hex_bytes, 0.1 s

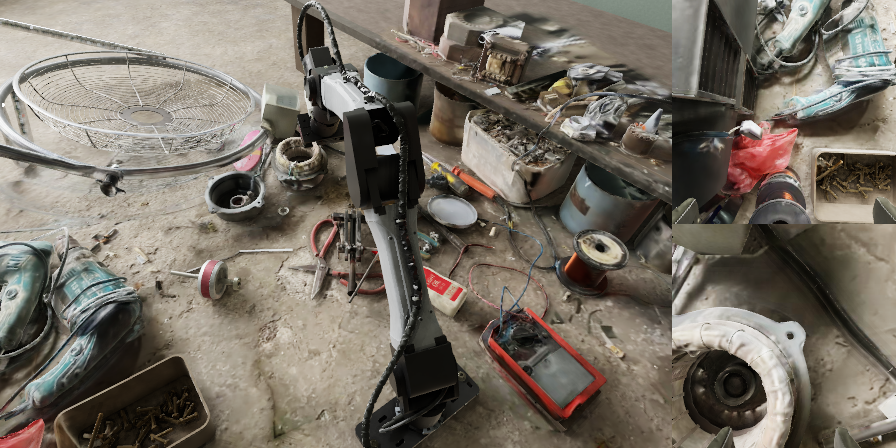R -38 602 789, -14 87 46, 96 0 29, 53. L -452 383 172, -27 88 39, 81 -1 58, 93. Camera 702, 0 74 67, 100 0 0

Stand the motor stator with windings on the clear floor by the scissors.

7E27FC8767FB80E80A711800800800800800800000
